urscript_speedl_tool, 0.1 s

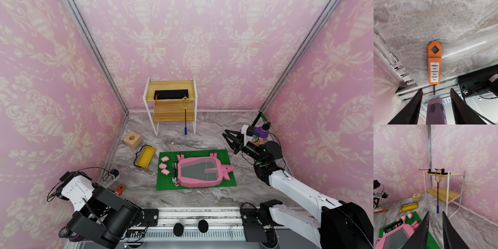R 190 506 359, -78 -12 61, 62 1 79, 25. L -391 723 127, 3 100 1, 93 -3 -36, 52. Camera 797, 0 77 63, 100 0 0

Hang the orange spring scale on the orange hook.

speedl(in_tool([0.000, 0.000, 0.000, 0.00, 0.00, 0.00]), a=5) # right
rq_move(187) # right
speedl(in_tool([0.000, 0.000, 0.000, 0.00, 0.00, 0.00]), a=5) # left
rq_move(114) # left
